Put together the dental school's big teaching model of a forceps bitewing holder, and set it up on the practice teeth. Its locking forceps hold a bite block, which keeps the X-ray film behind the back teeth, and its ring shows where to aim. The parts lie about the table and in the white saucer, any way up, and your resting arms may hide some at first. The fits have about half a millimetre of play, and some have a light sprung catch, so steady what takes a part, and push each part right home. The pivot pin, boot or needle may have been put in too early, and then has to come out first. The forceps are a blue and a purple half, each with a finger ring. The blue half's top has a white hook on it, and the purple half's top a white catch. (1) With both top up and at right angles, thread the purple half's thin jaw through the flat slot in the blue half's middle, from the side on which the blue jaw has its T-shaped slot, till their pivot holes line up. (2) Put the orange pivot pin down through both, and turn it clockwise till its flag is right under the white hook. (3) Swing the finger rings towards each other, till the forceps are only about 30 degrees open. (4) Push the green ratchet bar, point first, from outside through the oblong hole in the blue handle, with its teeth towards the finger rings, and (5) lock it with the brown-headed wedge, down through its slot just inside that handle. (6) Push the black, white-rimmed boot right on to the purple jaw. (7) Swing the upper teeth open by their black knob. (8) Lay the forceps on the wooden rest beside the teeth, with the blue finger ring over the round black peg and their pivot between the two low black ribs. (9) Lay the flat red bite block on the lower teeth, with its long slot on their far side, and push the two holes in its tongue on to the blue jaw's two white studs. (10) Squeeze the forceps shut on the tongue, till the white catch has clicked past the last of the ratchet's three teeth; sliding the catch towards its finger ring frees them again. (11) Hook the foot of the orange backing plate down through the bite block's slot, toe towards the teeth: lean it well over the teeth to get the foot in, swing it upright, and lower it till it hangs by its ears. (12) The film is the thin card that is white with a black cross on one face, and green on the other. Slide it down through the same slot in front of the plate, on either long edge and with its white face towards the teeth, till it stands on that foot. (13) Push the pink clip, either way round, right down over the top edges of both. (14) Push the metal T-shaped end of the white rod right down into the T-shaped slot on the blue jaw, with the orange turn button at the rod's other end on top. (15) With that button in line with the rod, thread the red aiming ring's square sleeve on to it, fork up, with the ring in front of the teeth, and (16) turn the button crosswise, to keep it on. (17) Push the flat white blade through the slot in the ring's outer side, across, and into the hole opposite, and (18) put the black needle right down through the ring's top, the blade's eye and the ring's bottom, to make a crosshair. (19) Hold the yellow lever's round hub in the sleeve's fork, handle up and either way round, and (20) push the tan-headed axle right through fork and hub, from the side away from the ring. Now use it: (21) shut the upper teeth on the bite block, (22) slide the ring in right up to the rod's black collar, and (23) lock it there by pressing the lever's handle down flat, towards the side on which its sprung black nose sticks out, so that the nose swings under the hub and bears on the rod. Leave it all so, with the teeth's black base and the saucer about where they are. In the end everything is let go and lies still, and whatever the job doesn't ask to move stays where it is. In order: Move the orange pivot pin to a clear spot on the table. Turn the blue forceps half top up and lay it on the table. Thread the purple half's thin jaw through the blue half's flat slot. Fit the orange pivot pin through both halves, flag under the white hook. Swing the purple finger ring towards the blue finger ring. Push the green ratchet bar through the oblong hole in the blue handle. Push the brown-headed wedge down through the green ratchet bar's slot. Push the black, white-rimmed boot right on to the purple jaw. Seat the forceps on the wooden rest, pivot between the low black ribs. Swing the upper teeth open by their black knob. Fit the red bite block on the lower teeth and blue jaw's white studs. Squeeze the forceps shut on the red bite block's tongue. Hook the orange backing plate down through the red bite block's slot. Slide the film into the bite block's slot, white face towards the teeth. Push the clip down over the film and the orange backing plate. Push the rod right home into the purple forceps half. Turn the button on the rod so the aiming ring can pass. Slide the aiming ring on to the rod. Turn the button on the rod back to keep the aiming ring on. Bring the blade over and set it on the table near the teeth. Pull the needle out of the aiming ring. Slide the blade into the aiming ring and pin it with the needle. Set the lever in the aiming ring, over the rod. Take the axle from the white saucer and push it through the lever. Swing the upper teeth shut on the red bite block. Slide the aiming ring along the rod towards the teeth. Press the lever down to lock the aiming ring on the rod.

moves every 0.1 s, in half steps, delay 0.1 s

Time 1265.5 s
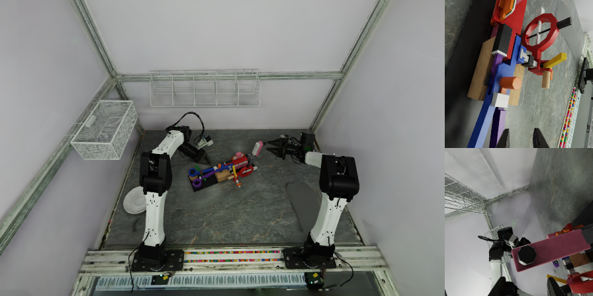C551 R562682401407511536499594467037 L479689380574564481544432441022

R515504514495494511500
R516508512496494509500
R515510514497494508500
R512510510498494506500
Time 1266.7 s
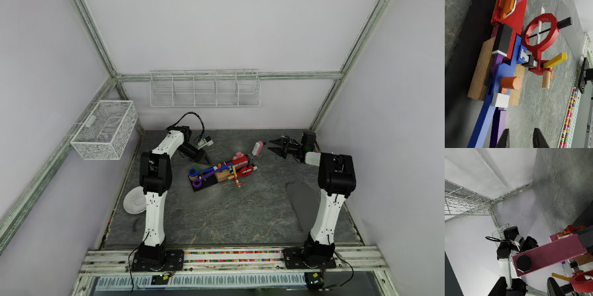C551 R565684403406507534493593463037 L479689380574564481544432441022

R499494502
R500496500
hold
hold
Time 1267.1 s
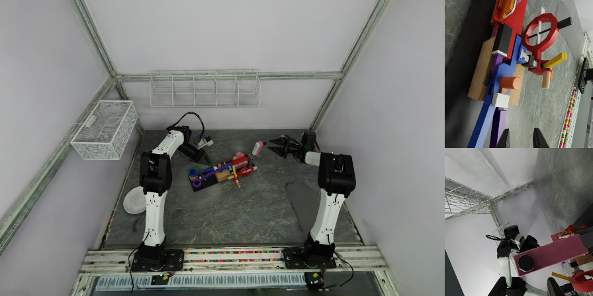C551 R565683403406506533494593464037 L479689380574564481544432441022

hold
R487500506
R477500509
R471500515501502498500
R474502514
R474506514
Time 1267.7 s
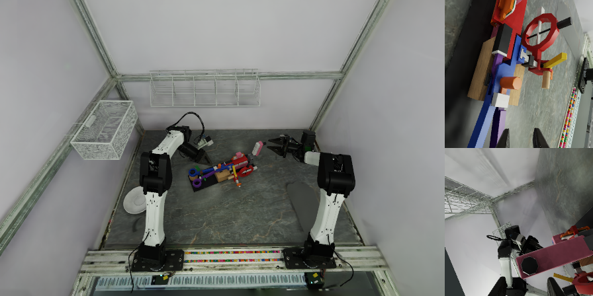C551 R562683404406506533493593465037 L479689380574564481544432441022

R478508512
R480510513
R481510511
R482510510
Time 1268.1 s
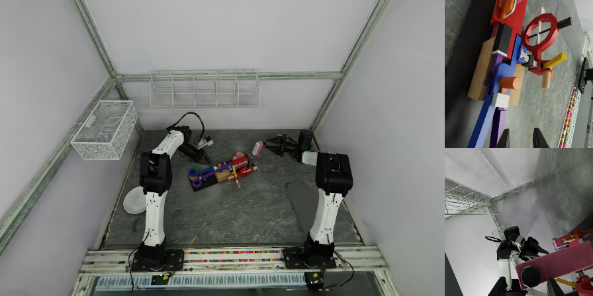C551 R560683405406506533494593465037 L479689380574564481544432441022

R482508510
R485508509
R488508507
R493508507
